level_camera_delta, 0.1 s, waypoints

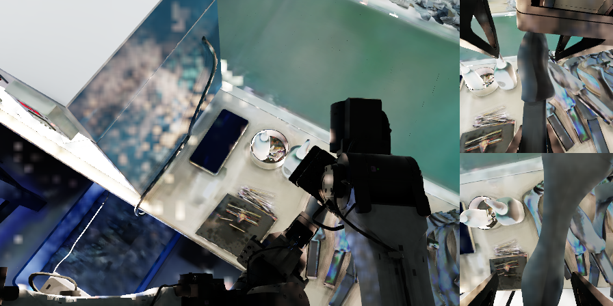R 163 578 191, 8 95 29, 78 12 -61, 79. L 109 608 116, 57 48 67, 76 1 -65, 23. Camera 756, 0 91 41, 100 0 0

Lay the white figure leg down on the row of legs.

R505509499497502498460 L500499500500500500477
